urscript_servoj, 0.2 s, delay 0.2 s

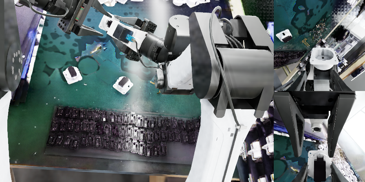R joints -2 124 49 63 -51 -51, 472 -43 180, 65 75 -12, 62 -43 66, 41. L joints -4 131 107 -56 54 -49, 461 -12 199, 4 -82 -58, 61 -43 66, 46. Camera -1 8 699, 48 -16 -86, -8 -99 13
servoj([-0.0310, 2.1655, 0.8609, 1.1057, -0.8823, -0.8836]) # right
rq_move(146) # right
servoj([-0.0697, 2.2886, 1.8662, -0.9725, 0.9488, -0.8507]) # left
rq_move(132) # left

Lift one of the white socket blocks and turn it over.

servoj([-0.0310, 2.1655, 0.8609, 1.1057, -0.8813, -0.8833]) # right
rq_move(175) # right
servoj([-0.0914, 2.2723, 1.8260, -0.8855, 0.9451, -0.9154]) # left
